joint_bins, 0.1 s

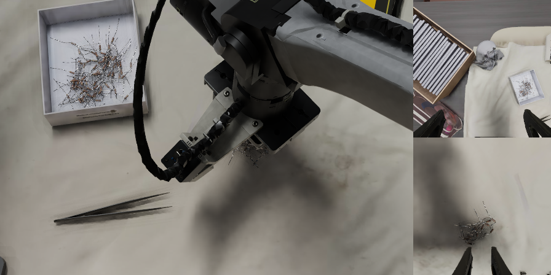R joints 53 112 79 -54 -1 -89, 218 -17 32, 0 4 -100, 61 79 3, 23. L joints 13 76 99 -83 5 12, 274 358 309, 50 1 -87, 0 -100 -2, 93. Camera -66 -36 797, 32 8 -94, 19 -98 -2

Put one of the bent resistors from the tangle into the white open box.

128 129 128 127 128 127 64 128 128 128 128 128 128 255
